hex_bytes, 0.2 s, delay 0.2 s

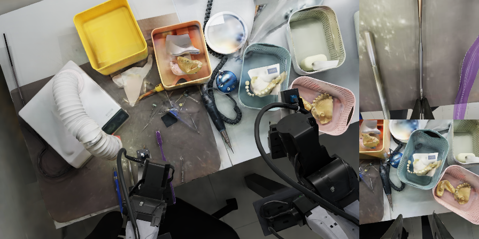R 225 962 44, -10 87 49, 98 0 20, 36. L -73 1148 -122, -2 100 9, 98 0 20, 3. Camera 1163, 0 100 5, 100 0 0

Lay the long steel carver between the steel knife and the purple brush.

8008008008008008009908097FC801800800800FFF
